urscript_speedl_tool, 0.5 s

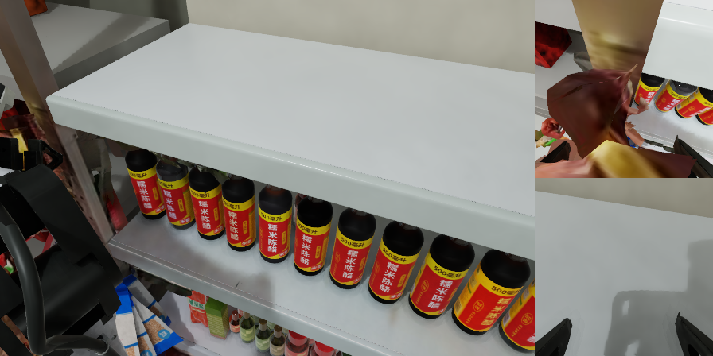R 375 218 349, 14 52 84, 99 -2 -16, 92. L -384 349 470, 13 56 82, 99 -4 -14, 92. Camera 638, 0 64 77, 100 0 0

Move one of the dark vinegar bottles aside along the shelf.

speedl(in_tool([0.000, 0.000, 0.000, 0.00, 0.00, 0.00]), a=5) # right
rq_move(0) # right
speedl(in_tool([-0.032, 0.135, 0.005, 0.01, 0.08, 0.01]), a=5) # left
rq_move(0) # left
